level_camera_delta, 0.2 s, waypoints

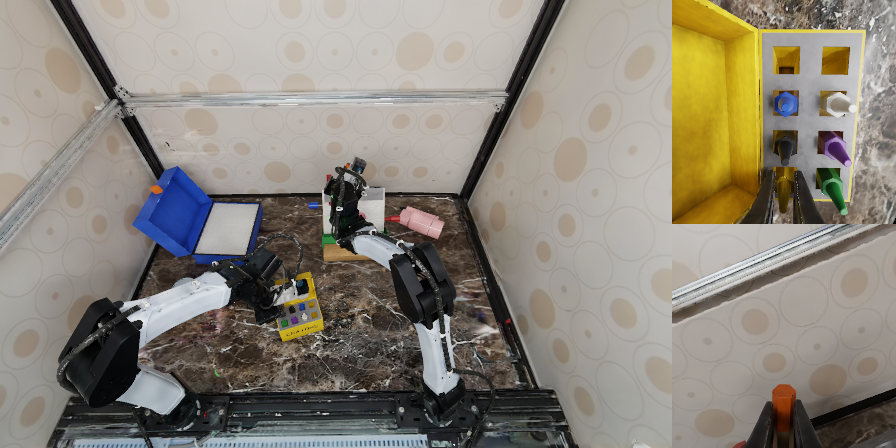R 33 603 703, 12 -5 99, 92 37 -9, 15. L -150 806 355, 32 94 10, 29 1 -96, 13. Camera 897, 0 77 64, 100 0 0

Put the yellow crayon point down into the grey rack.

R495521495496498497485 L500471501500500500492
